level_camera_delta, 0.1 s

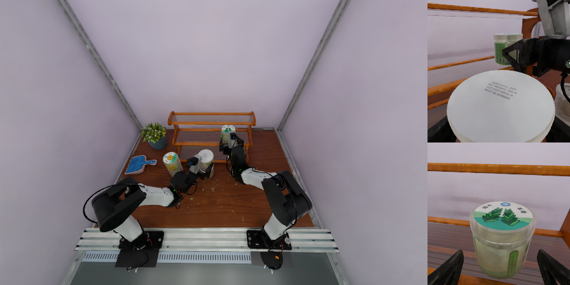R 76 585 518, -13 3 99, 99 -2 13, 90. L -64 617 391, 55 -2 84, 84 1 -55, 89. Camera 780, -2 77 64, 100 2 0

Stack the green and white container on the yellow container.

R498502520500498500501 L486479479504500495501
